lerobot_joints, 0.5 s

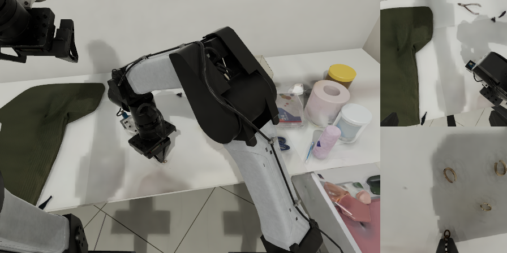R joints 46 125 92 -66 3 -3, 267 64 14, -7 -13 -99, 75 -66 4, 4. L joints 13 77 98 -83 7 12, 279 243 305, 48 -1 -88, -1 -100 0, 94. Camera -130 -22 560, 68 1 -73, 1 -100 -1
{"right_j1.pos": 45.7, "right_j2.pos": 124.5, "right_j3.pos": 92.3, "right_j4.pos": -65.9, "right_j5.pos": 2.6, "right_j6.pos": -2.8, "right_grip.pos": 4, "left_j1.pos": 13.2, "left_j2.pos": 77.0, "left_j3.pos": 98.3, "left_j4.pos": -83.5, "left_j5.pos": 6.7, "left_j6.pos": 11.7, "left_grip.pos": 100}

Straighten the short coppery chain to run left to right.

{"right_j1.pos": 42.7, "right_j2.pos": 116.8, "right_j3.pos": 78.9, "right_j4.pos": -51.1, "right_j5.pos": -2.2, "right_j6.pos": -3.2, "right_grip.pos": 3, "left_j1.pos": 13.2, "left_j2.pos": 77.0, "left_j3.pos": 98.3, "left_j4.pos": -83.5, "left_j5.pos": 6.7, "left_j6.pos": 11.7, "left_grip.pos": 100}
